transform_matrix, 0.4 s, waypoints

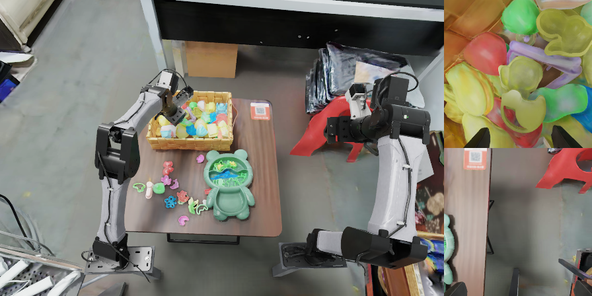R 280 -355 314, 48 0 -88, -2 -100 -1, 92. L 526 158 66, 37 -11 -92, -66 -73 -17, 54. Camera -120 9 933, 49 -3 -87, -3 -100 2
right matrix: 0.875 -0.016 0.484 0.280 -0.019 -1.000 0.000 -0.355 0.484 -0.009 -0.875 0.314; gripper: 0.092
left matrix: 0.657 -0.659 0.367 0.526 -0.673 -0.732 -0.109 0.158 0.340 -0.175 -0.924 0.066; gripper: 0.054

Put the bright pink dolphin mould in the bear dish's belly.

right matrix: 0.875 -0.016 0.484 0.280 -0.018 -1.000 0.000 -0.355 0.484 -0.009 -0.875 0.314
left matrix: 0.712 -0.614 0.341 0.506 -0.621 -0.777 -0.102 0.157 0.327 -0.139 -0.935 0.120
